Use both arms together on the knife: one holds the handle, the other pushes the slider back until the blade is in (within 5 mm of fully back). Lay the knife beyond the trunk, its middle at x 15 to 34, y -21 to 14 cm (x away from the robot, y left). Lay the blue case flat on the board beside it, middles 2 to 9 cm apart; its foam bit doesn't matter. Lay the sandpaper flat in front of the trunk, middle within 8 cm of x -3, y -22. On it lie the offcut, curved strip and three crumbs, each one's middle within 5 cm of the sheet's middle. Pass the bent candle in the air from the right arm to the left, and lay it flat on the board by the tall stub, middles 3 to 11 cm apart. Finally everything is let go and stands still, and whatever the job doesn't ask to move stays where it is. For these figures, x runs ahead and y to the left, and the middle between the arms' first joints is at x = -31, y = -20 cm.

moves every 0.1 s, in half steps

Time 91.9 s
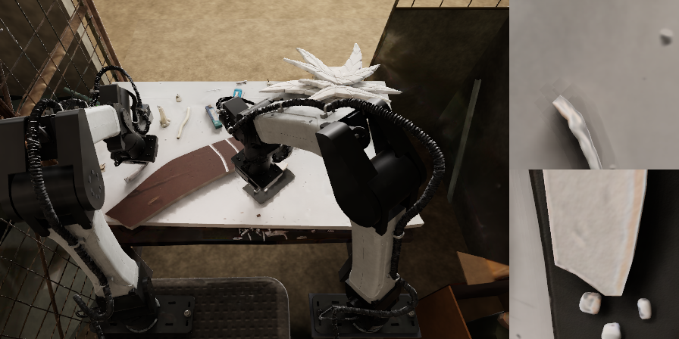C556 R494673353496600505569506428020 L424676376503594533600499492003

hold
hold
hold
hold
R501496502 L500472497500504500509
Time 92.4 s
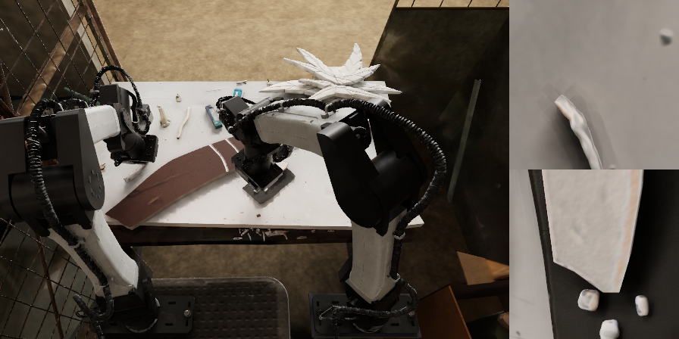C556 R494672353496600505569506428020 L424676376503594533600499492002

R501492502503500503500 L500442497500510500500
R501490502 L500440500500510500500
R526464496507496505521 L511418501506514500500
R552440490509490508521 L523404493507518499500
